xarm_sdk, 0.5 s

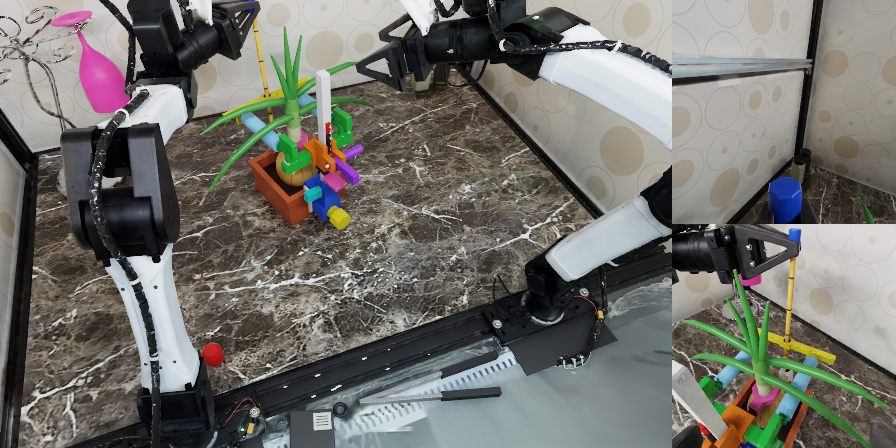R 353 -114 349, 66 67 -34, 72 -70 0, 94. L 521 46 365, 48 -87 12, -88 -48 8, 14. Camera -237 166 730, 59 -21 -78, -34 -94 0
right.set_servo_cartesian([353.1, -113.8, 349.2, 179.5, -70.1, 46.2])
right.set_gripper_position(847)
left.set_servo_cartesian([521.0, 46.3, 365.4, 34.4, -81.4, 84.4])
left.set_gripper_position(127)

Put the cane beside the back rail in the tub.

right.set_servo_cartesian([353.0, -113.8, 349.0, 179.3, -70.2, 46.5])
left.set_servo_cartesian([513.0, 48.6, 366.9, 17.7, -81.1, 101.4])
left.set_gripper_position(0)
